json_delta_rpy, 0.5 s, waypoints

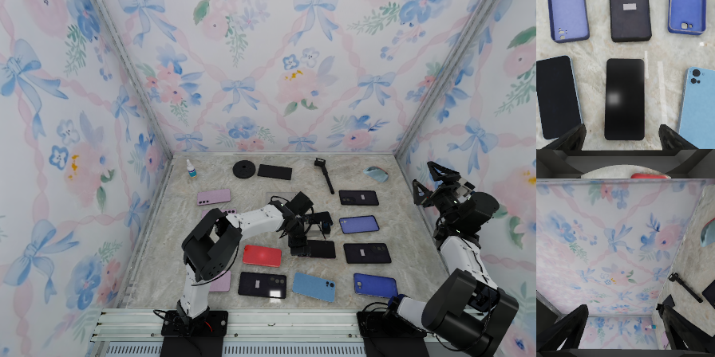R 371 -414 301, 98 21 0, 0 1 -100, 91. L 253 -64 60, -3 -50 -87, -100 6 0, 91. Camera -117 75 885, 63 0 -78, 0 -100 0

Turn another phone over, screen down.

{"right": {"rotation": {"roll": 0.0, "pitch": 0.1, "yaw": 0.0}, "grip": 1.00}, "left": {"position": {"x": -0.3, "y": -13.6, "z": -44.1}, "rotation": {"roll": 0.5, "pitch": 0.1, "yaw": -0.5}}}
